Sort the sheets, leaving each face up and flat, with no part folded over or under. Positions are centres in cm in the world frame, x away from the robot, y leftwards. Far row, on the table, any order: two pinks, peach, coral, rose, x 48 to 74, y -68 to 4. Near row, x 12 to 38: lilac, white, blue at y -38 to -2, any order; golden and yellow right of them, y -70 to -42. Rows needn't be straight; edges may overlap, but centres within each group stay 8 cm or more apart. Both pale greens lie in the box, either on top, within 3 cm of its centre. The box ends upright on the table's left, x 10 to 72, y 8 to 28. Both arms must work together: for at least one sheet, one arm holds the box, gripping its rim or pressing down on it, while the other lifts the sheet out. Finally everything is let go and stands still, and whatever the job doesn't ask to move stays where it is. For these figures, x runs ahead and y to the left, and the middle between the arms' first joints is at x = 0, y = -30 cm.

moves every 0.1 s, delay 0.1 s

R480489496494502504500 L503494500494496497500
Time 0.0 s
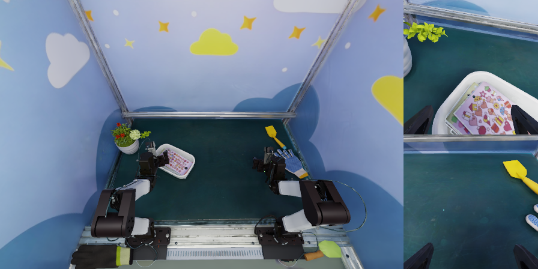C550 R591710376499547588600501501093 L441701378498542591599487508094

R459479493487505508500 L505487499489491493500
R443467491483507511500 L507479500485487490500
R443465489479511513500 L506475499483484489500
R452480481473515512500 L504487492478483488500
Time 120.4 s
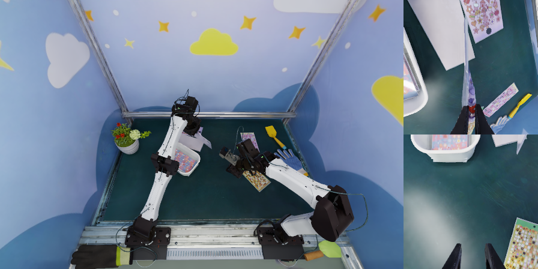C550 R537693349457585530559501581028 L496687403525593529555462574009

L495501488513498494500
L495501488513498494500
L495501488513498494500
L495501488513498494500
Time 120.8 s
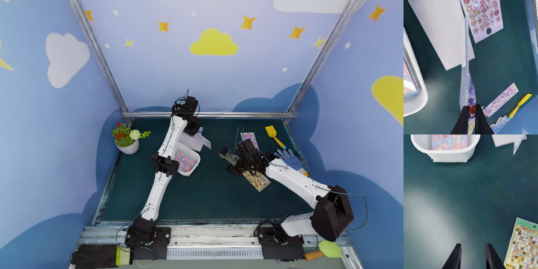C550 R537693349457585530559501581028 L496687403525593529555462574009

L495501488513498494500
L495502488513498494500
L495501488513498494500
L495502488513498494500
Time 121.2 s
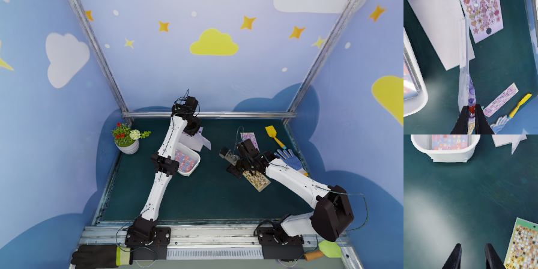C550 R537693349457585530559501581028 L496687403525593529555462574009

L495502488513498494500
L495502488513498494500
L495501488513498494500
L495502488513498494500
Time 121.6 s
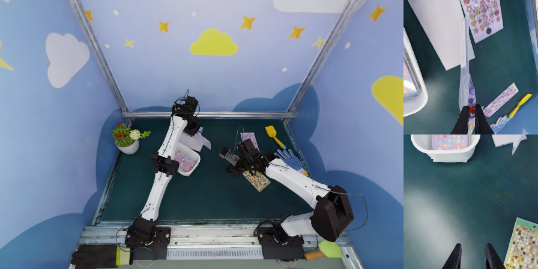C550 R537693349457585530559501581028 L496687403525593529555462574009

L499500498499500500500
hold
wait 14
L502499502
L504497506
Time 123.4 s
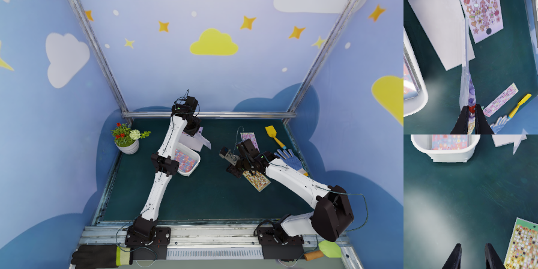C550 R537693349457585530559501581028 L496687403525593528555463575009

L504496508
L508489519508500497500
L507491517510500497500
L503495511510499498500
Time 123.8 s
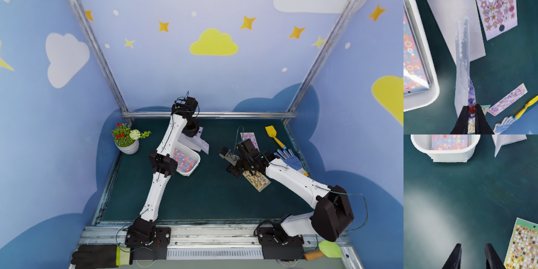C550 R537693349457585530559501581028 L494688398522595521556470577009

L500494506511499498500
L500488508516499497500
L500478514522499495500
L493486504518499497500
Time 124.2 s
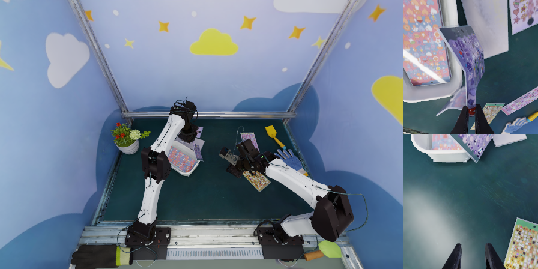C550 R537693349457585530559501581028 L490689388519597513557479579009

L484494489512500500500
L479494483511500502500
L477494481510500502500
L476495479509501503500
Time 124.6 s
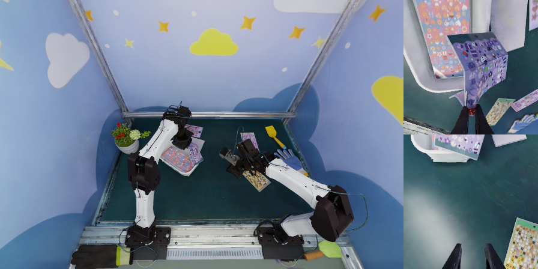C550 R537693349457585530559501581028 L483686373516598510557482580009

L476498477508501503500
L474501473506501504500
L473504470504501505500
L473504470504501505500
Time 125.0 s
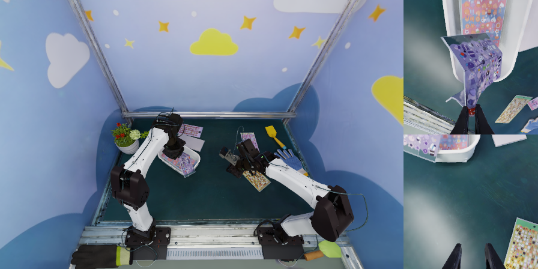C550 R537693349457585530559501581028 L472683355512599506559488580009

L481514477504502505500
L488524483504502505500
L499538494505501504500
L506547502506501503500
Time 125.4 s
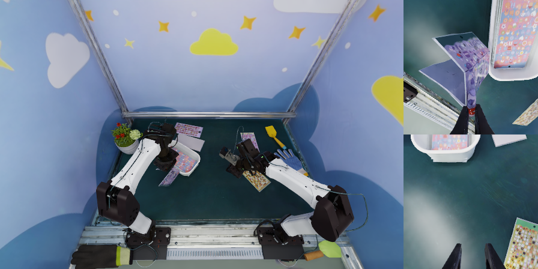C550 R537693349457585530559501581028 L465687339506600498560498580009

L511546511509501502500
L511542518511499500500
L507535521513498499500
L503531521514498499500
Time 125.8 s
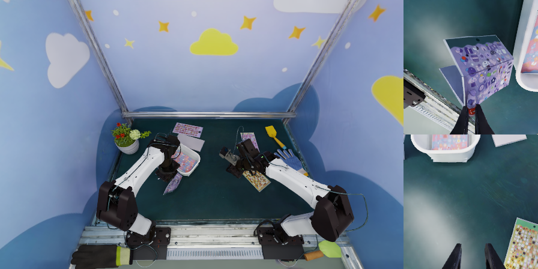C550 R537693349457585530559501581028 L466698334503600492562504579009

L498526515513498499500
L494524510512498499500
L491524506511499500500
L489527504510499500500
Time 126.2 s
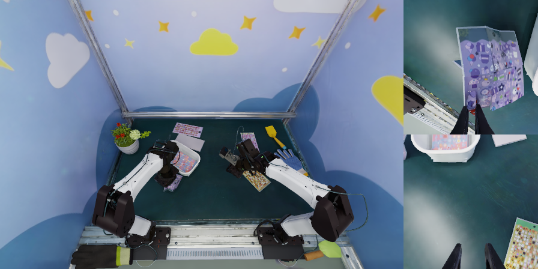C550 R537693349457585530559501581028 L463703329502600493561504579009

L489530506509500501500
L489531507510500500500
L490532509511501500500
L490533509511501500500
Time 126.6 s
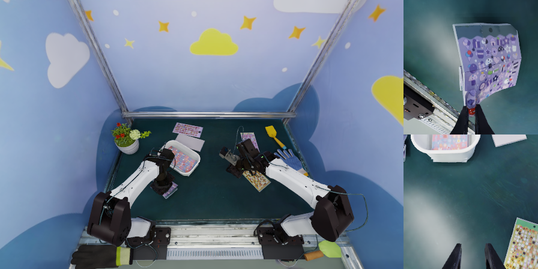C550 R537693349457585530559501581028 L458710322501599490560508580009

L491534511511501501500
L492535512512501501500
L492534512512501501500
L492532513512501500500
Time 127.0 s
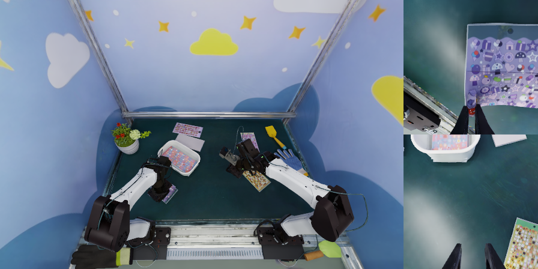C550 R537693349457585530559501581028 L455717317500599488560510580009

L495524518512501500500
L498518522513502500500
L500513525513502500500
L501512523512501500500
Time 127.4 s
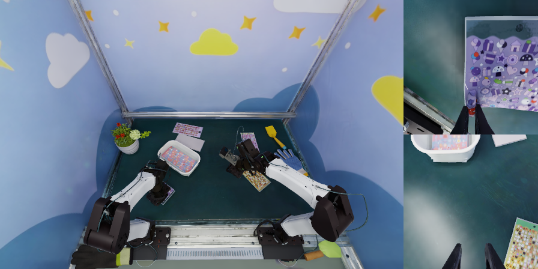C550 R537693349457585530559501581028 L453721315500599489560509579009

L500512522511500501500
L500512521511500501500
L501510521511500500500
L503507522510500499500
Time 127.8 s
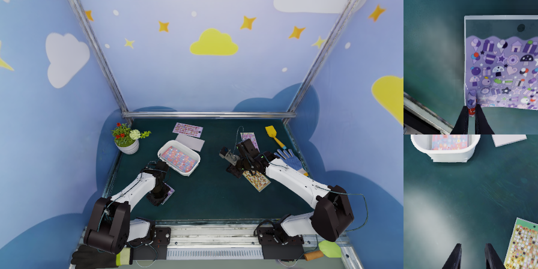C550 R537693349457585530559501581028 L452723315498599490560509579009

L504504522510500499500
L504502519509500499500
L504501515507500499500
L503501510504500499500
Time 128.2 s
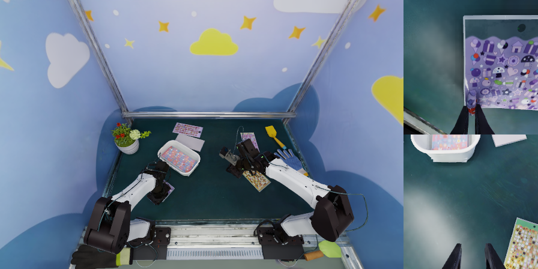C550 R537693349457585530559501581028 L452724319498600496561505579009

L502500506
L501500503
hold
hold
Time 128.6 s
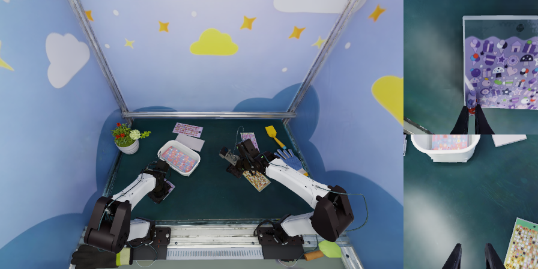C550 R537693349457585530559501581028 L452724321499600499561502580009

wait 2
L502489501
L504479503
L506469507
L508464509
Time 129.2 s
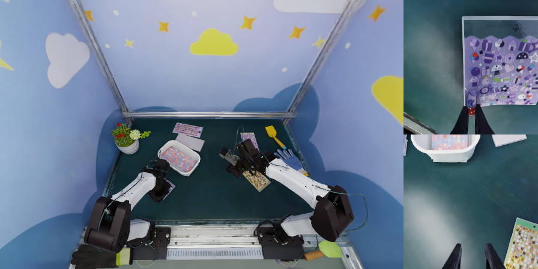C550 R537693349457585530559501581028 L453721322499600499561502579009

L509463507
L509465505
L510468505496498500500
L510471505496498500500
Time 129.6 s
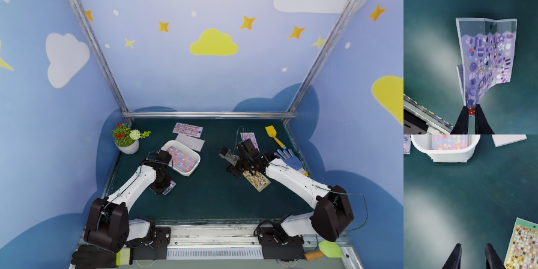C550 R537693349457585530559501581028 L457709329499600502562499579009

L511473506496498500500
L512474506496498500500
L508482502496499500500
L504490497496499500500
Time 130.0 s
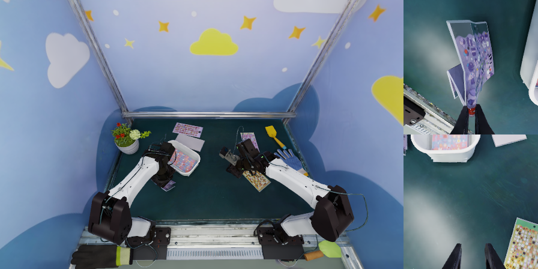C550 R537693349457585530559501581028 L460702333499600502561499579009

L501496492496499500500
L501497493497499500500
L502497495
L502497496
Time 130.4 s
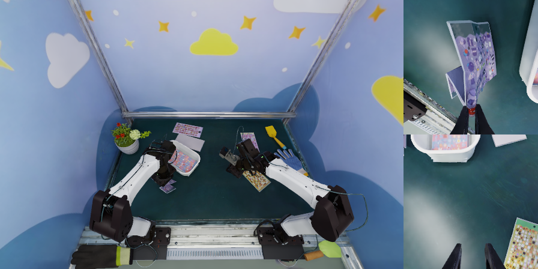C550 R537693349457585530559501581028 L460701332499600499561501579009

L502497498
L501498499
hold
hold
